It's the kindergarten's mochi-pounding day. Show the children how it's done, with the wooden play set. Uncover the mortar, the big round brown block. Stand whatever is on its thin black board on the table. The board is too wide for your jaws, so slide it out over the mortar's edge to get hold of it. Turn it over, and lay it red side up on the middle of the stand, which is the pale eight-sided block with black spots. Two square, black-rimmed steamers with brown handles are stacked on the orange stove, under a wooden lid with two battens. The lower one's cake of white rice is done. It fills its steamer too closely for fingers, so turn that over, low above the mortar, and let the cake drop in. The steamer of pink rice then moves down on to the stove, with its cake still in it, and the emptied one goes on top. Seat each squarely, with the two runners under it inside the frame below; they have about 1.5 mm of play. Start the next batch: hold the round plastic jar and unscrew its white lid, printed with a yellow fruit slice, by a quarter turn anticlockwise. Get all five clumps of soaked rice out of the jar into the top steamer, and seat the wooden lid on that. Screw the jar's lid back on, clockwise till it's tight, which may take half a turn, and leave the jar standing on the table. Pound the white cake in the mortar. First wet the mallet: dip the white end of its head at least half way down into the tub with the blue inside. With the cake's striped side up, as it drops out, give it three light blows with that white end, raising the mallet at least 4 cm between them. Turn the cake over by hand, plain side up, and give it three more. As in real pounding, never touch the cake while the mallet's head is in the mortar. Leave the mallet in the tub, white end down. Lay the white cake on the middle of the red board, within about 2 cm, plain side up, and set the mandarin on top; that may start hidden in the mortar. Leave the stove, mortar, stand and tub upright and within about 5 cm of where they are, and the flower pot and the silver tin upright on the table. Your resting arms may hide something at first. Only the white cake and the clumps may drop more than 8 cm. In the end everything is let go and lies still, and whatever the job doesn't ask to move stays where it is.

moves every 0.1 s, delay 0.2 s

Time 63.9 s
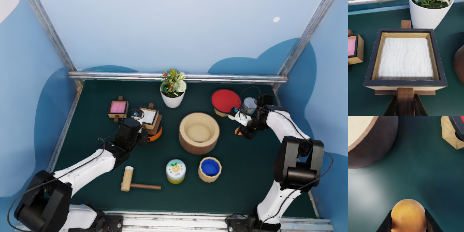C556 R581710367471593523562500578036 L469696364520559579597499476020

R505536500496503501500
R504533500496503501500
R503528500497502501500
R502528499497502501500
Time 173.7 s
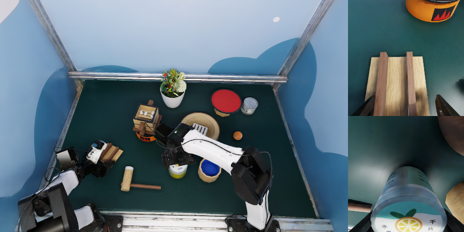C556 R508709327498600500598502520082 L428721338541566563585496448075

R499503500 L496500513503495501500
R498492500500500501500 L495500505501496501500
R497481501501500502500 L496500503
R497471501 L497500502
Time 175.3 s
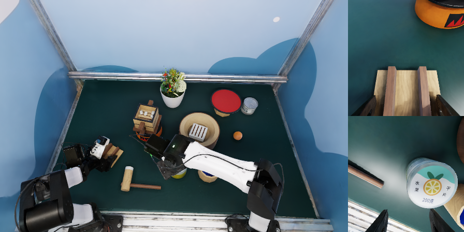C556 R501697317493599514584498554050 L428723344537564567588500452075

R475484494516476511500
R475488493516476511500
R474489493516476512500
R472492493516476512500
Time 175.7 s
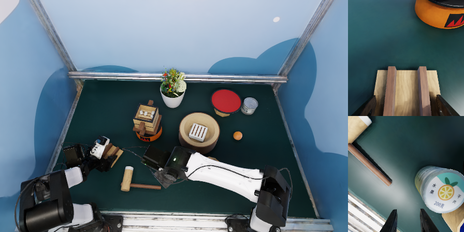C556 R496696312485596522569494572030 L428723344537564567588500452075

R471493494517476513500
R469494494517476514500
R468494493517475514500
R466492493516475515500
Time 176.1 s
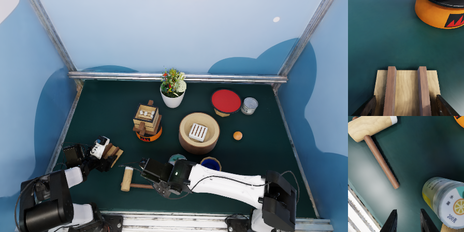C556 R492700307476593527550487586030 L428723344537564567588500452075

R465490493516475515500
R464492492515475515500
R464494490514475515500
R469490494511482514500
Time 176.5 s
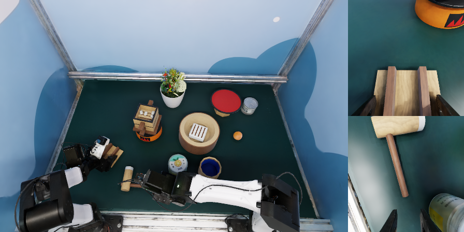C556 R488706303466589530528479594030 L428723344537564567588500452075

R469492498509486513500
R469493502508489513500
R471499502507490511500
R475502500505491509500
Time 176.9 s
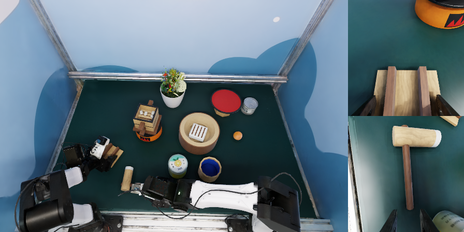C556 R482708301456584531513472595030 L428723344537564567588500452075

R478501501504493508500
R479497502503495509500
R480496502502496508500
R481498502502497508500
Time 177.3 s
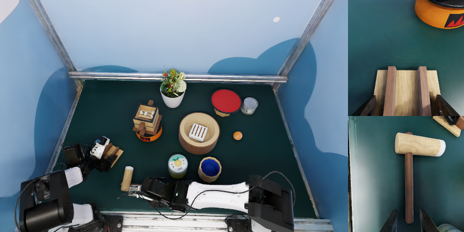C556 R479711302453582532508468594030 L428723344537564567588500452075

R482498502501497507500
R481497503501497508500
R483494502501497508500
R484492502501497508500
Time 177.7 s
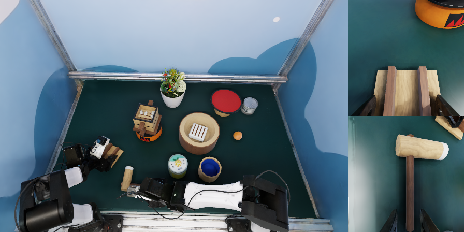C556 R477714302452582532507467594030 L428723344537564567588500452075

R485490501501498508500
R486490501501498507500
R487491501500498507500
R487491502500498507500
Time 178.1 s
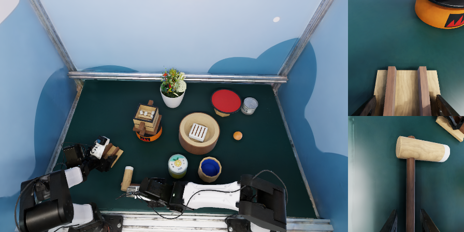C556 R476714302451581532506466594030 L428723344537564567588500452075

R488492501500498506500
R491493500500499505500
R494495501500499503500
R497497501
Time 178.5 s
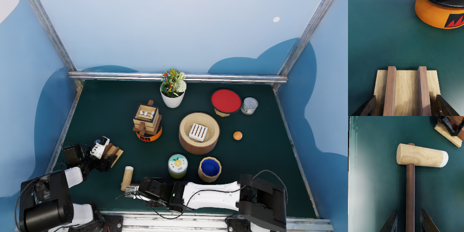C556 R474713302448579531506467594030 L428723344537564567588500452075

R499498501
hold
hold
hold
